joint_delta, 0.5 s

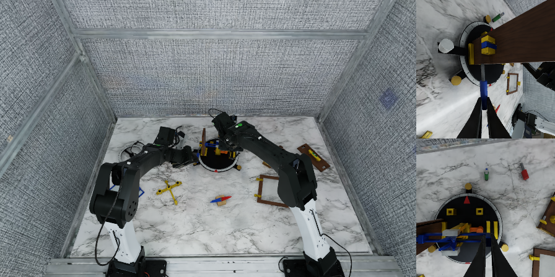R joints 35 131 119 -55 20 38, 471 -45 111, 50 -7 -87, -14 -99 1, 8. L joints -12 107 69 -20 37 -27, 405 110 96, 29 -68 -68, -6 -72 69, 10. Camera -119 60 885, 63 0 -78, -1 -100 0

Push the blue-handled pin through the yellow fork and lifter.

R500500500500500500492 L497503511489506498490
